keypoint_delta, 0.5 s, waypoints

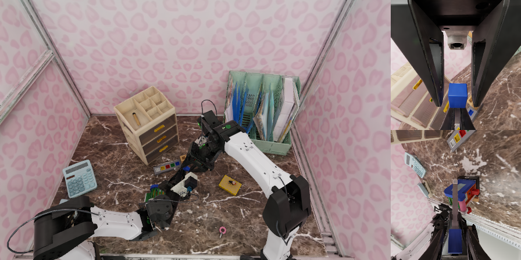R -35 684 386, -64 76 -10, 76 60 -25, 33. L -58 711 384, 29 3 96, 75 61 -25, 8. Camera 912, -1 77 63, 100 1 0

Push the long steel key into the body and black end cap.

R502496493495496503502502500 L500500500494494502507505498
